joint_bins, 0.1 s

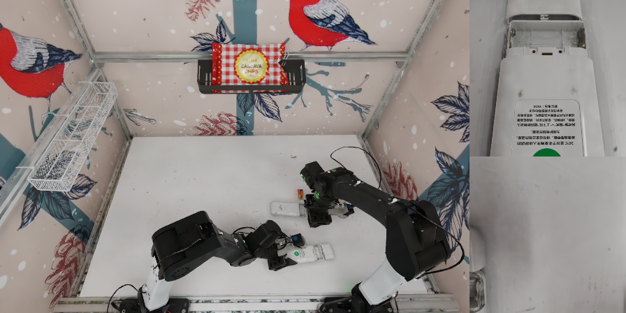R joints 21 95 65 -60 0 111, 267 -206 70, -1 0 -100, -100 0 1, 44. L joints -63 113 47 27 18 13, 165 -127 17, 6 -79 -60, -100 -8 1, 54. Camera -126 70 885, 64 -1 -77, -1 -100 0

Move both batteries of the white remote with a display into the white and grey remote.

127 134 136 127 128 128 108 128 128 128 128 128 128 115
